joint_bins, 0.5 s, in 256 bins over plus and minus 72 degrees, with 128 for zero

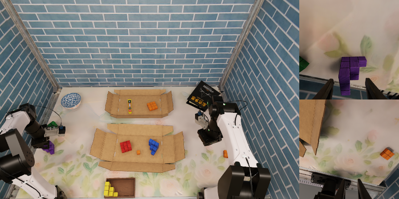R joints -5 82 76 -85 0 -25, 230 -326 168, -2 0 -100, 34 -94 -1, 19. L joints 27 103 75 -63 -1 98, 286 453 65, -2 1 -100, -95 -33 1, 51. Camera -119 -62 895, 64 -1 -77, -1 -100 0

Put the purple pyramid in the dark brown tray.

128 128 128 128 128 128 55 128 128 130 128 129 128 145
